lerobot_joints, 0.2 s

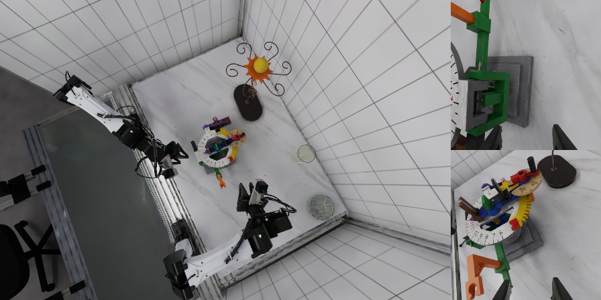R joints -4 98 91 -68 -55 -50, 361 -194 234, 19 81 -56, 85 -42 -32, 38. L joints -64 66 45 -31 -12 36, 169 36 141, 44 -46 -77, -87 -2 -49, 46. Camera 297 -149 976, 8 16 -98, 89 -45 0
{"right_j1.pos": -4.0, "right_j2.pos": 98.1, "right_j3.pos": 91.1, "right_j4.pos": -68.0, "right_j5.pos": -55.0, "right_j6.pos": -50.4, "right_grip.pos": 39, "left_j1.pos": -64.1, "left_j2.pos": 65.7, "left_j3.pos": 45.4, "left_j4.pos": -30.7, "left_j5.pos": -11.8, "left_j6.pos": 35.7, "left_grip.pos": 47}

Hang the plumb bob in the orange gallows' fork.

{"right_j1.pos": -4.0, "right_j2.pos": 98.1, "right_j3.pos": 91.1, "right_j4.pos": -68.0, "right_j5.pos": -55.0, "right_j6.pos": -50.4, "right_grip.pos": 38, "left_j1.pos": -59.7, "left_j2.pos": 64.6, "left_j3.pos": 49.0, "left_j4.pos": -40.7, "left_j5.pos": -2.1, "left_j6.pos": 51.0, "left_grip.pos": 47}
